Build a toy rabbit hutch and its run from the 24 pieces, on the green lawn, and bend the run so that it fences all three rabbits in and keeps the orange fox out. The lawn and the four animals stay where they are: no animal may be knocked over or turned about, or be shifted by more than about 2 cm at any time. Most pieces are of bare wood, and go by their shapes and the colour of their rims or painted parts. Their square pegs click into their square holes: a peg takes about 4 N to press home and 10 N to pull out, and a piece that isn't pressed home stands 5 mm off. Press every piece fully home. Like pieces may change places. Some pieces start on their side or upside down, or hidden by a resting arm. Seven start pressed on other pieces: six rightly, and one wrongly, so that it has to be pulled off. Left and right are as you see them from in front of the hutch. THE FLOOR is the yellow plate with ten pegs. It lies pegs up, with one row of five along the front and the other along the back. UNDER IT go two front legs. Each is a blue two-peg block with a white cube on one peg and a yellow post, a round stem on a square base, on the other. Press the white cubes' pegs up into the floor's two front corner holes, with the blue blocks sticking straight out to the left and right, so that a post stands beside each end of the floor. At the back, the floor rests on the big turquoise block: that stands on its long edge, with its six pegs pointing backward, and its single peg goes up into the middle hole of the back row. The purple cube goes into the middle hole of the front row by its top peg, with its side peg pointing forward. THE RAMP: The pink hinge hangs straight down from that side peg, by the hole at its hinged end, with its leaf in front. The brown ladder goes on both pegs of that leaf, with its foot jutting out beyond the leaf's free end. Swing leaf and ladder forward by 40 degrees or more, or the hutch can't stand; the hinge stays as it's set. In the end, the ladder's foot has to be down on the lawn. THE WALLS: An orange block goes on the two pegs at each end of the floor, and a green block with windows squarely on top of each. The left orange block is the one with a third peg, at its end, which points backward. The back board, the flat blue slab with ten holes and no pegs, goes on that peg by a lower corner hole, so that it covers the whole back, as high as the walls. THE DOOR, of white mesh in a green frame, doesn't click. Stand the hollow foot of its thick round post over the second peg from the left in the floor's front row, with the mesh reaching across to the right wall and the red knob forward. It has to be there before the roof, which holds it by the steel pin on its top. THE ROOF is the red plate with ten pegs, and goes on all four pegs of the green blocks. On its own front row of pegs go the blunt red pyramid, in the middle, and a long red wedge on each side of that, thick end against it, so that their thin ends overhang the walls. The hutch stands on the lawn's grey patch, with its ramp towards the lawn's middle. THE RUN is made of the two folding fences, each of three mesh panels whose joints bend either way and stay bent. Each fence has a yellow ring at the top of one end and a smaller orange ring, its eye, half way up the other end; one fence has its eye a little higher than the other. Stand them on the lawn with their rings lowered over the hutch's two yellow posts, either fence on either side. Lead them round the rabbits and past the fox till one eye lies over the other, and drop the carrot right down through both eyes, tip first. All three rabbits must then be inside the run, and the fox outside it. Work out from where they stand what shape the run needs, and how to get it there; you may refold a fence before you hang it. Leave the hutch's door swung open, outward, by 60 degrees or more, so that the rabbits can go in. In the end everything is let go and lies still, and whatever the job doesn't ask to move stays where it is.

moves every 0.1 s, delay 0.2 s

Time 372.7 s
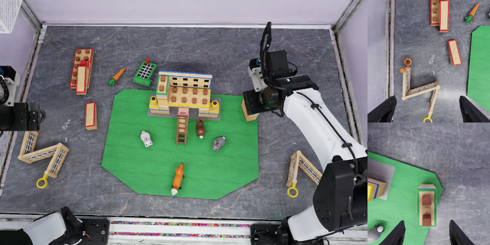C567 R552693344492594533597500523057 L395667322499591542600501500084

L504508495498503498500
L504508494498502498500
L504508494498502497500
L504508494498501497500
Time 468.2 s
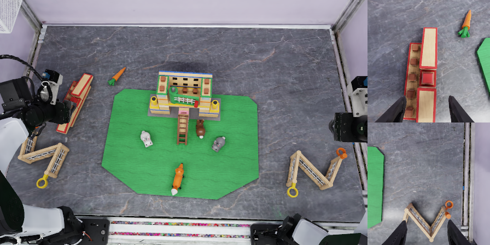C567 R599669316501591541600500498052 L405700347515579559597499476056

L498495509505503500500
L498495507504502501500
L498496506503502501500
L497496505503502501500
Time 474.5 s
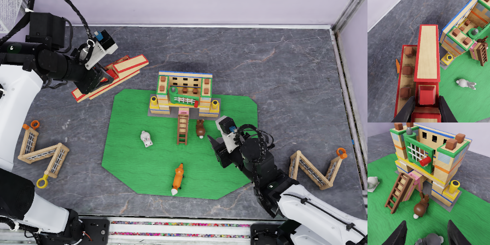C567 R521690322449540576582499557052 L453660349548582531556498417031

R498493501503500504500 L562469485499530495490
R498495500502500503500 L566472490503531494490
R499497500 L568473496508531492490
L565486493508529492490
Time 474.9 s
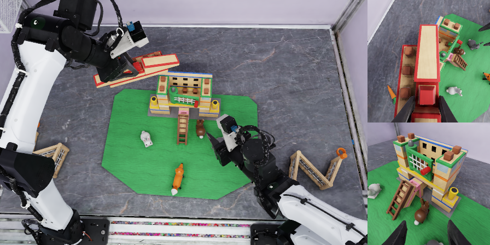C567 R520688322448536577583499556052 L473652350556581517530500404031

L561498488506527492490
L546511486501521494490
L534517489498516495490
L520517493497511496490
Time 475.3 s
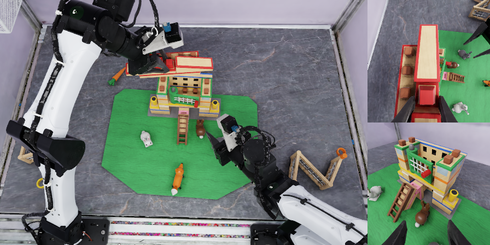C567 R520687322447535577582500557052 L492653349562578506504505400031

L513517495496507496490
L509516496497505496490
L508513496498504495490
L508502497501503494490
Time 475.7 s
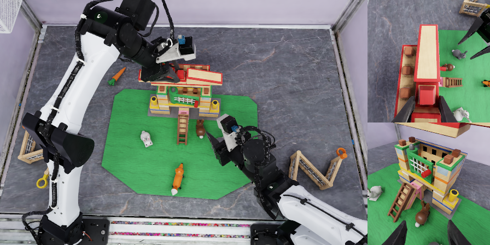C567 R520687322447535577582500557052 L495661348561580499497500400031

L508488497503503493490
L506483494503503494490
L503482492502503496490
L503483492502503496490
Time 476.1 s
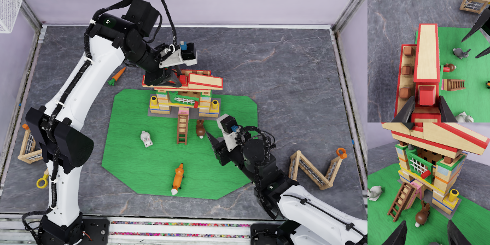C567 R520687322447535577582500557052 L496668349561579496496498400031

L503482492502502496490
L503483492502502496490
L503483493502502496490
L503486494501502496490
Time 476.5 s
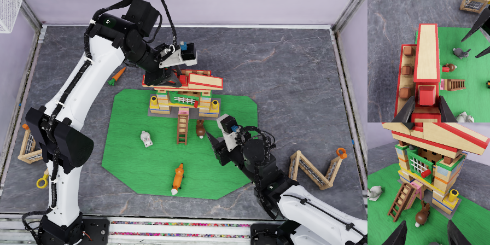C567 R520687322447535577582500557052 L496667348562579496496499400031

L502493496
L501499499
hold
hold
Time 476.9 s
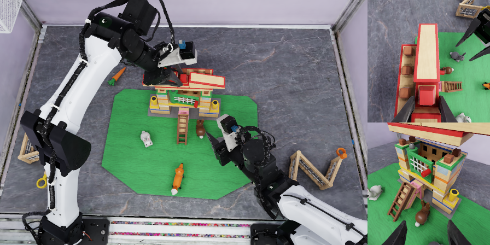C567 R520687322447536577582500557052 L497663347565576496494500400031

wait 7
L500506502500500502490
L500510502499501504490
L500515502499501504490
L500521502499501504490
L499524502498500504490
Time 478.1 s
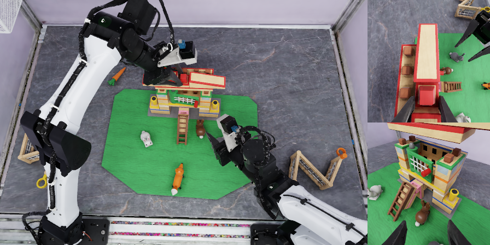C567 R520687322447536577582500557052 L497662347565576496493501400031

L499521502498500504490
L500513504
L500511504
L500510504
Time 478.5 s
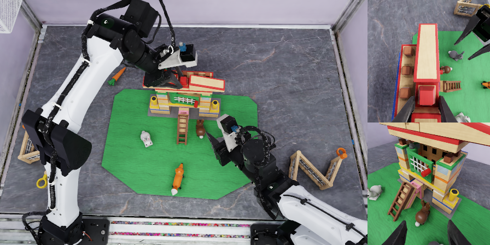C567 R520687322447536577582500557052 L497665346564577494492498400031

L500511504
L500511504
L500510503
L500510502
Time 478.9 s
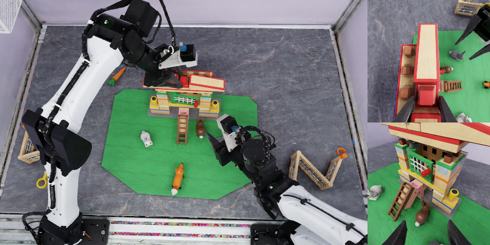C567 R520687322447536577582500557052 L497665347563577495492500400031

L499508501
L499504500
hold
hold
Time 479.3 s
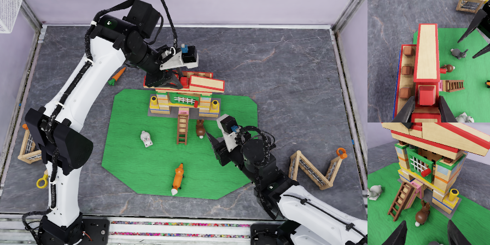C567 R520687322447536577582500557052 L497668347562578495493499400031

hold
L500499499
L500498498501501499490
L500499498
L500499498
L500496498
L500495498
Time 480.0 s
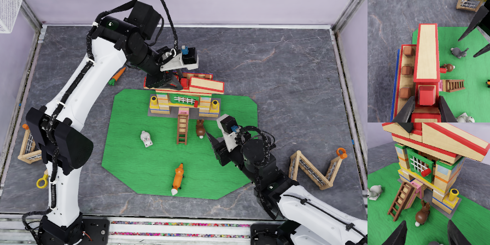C567 R520687322447536577582500557052 L497669347562579494492499400031

L500495498
L499495498
L500495498
L500495498
L500495498
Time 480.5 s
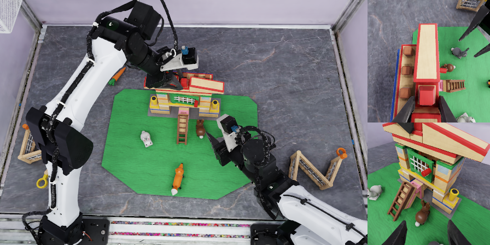C567 R520687322447536577582500557052 L497670347562578494492499400031

L500495498
L500495498
L500495499
L500495499
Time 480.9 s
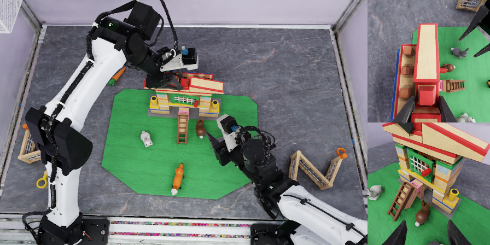C567 R520687322447536577582500557052 L497669347562578494492499400031

L500495499
L500495499
L500496499
L500496499
L500496499
L500497499
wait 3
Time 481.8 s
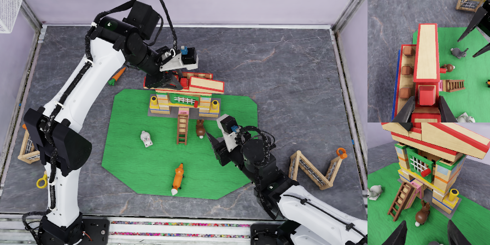C567 R520687322447536577582500557052 L497668347562578495492500400031

hold
L500504501
L501507501
L501507501
L500507501
L500506501
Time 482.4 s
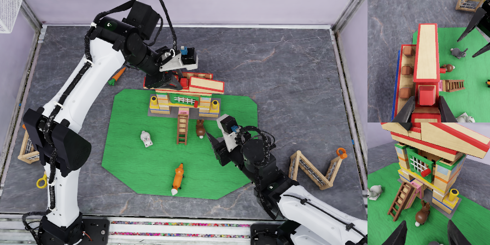C567 R520687322447536577582500557052 L497668347562578495492500400031

L500506501
L500506501
L500506501
L500506501
L500506500
L500504500
